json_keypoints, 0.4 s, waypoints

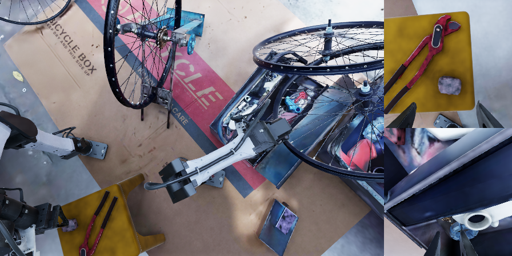R 119 -422 147, -8 0 -100, 53 -85 -4, 21. L -236 98 333, -38 -23 -90, -48 88 -2, 74. Camera 24 -340 1013, 16 15 -98, 22 -97 -11
{"right": {"points": [128.3, -422.8, 266.2, 108.3, -404.8, 147.4, 130.0, -439.9, 145.6]}, "left": {"points": [-190.1, 124.9, 440.3, -258.4, 139.1, 331.9, -212.9, 56.7, 333.4]}}

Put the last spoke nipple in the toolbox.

{"right": {"points": [127.4, -412.3, 304.7, 114.7, -396.6, 184.7, 138.7, -428.8, 184.7]}, "left": {"points": [-190.2, 124.9, 440.3, -258.3, 139.0, 331.9, -212.9, 56.7, 333.4]}}
